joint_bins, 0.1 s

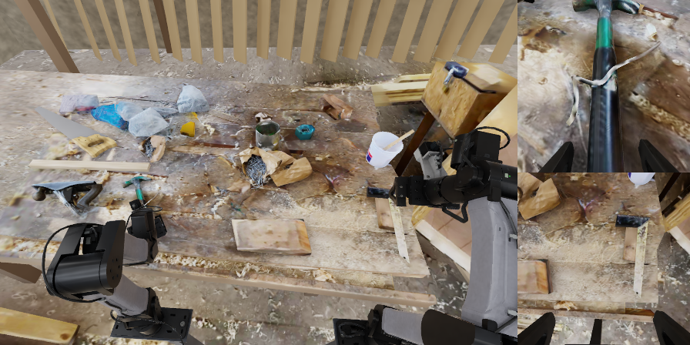R joints -14 75 99 -84 -7 -12, 273 -353 326, 49 1 -87, 1 -100 -1, 92. L joints 12 90 15 34 -14 -13, 301 422 18, 66 40 -64, 52 -86 -1, 62. Camera -104 24 852, 62 1 -78, 5 -100 2

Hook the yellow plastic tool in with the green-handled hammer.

128 128 128 128 128 128 255 128 128 128 128 128 128 159
